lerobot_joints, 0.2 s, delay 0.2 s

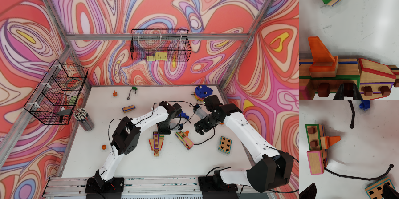R joints 13 78 69 -69 0 -18, 264 -244 166, 22 6 -97, 51 -86 6, 91. L joints -51 127 110 -77 0 37, 266 -17 81, -4 4 -100, -100 -4 4, 13. Camera -116 69 891, 63 -1 -78, -1 -100 0
{"right_j1.pos": 12.6, "right_j2.pos": 77.8, "right_j3.pos": 69.4, "right_j4.pos": -68.6, "right_j5.pos": 0.0, "right_j6.pos": -18.1, "right_grip.pos": 99, "left_j1.pos": -50.5, "left_j2.pos": 126.7, "left_j3.pos": 110.4, "left_j4.pos": -77.0, "left_j5.pos": -0.3, "left_j6.pos": 37.2, "left_grip.pos": 14}

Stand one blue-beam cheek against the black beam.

{"right_j1.pos": 12.6, "right_j2.pos": 77.8, "right_j3.pos": 69.4, "right_j4.pos": -68.6, "right_j5.pos": 0.0, "right_j6.pos": -18.0, "right_grip.pos": 99, "left_j1.pos": -50.5, "left_j2.pos": 126.8, "left_j3.pos": 109.1, "left_j4.pos": -72.2, "left_j5.pos": 0.1, "left_j6.pos": 39.5, "left_grip.pos": 0}
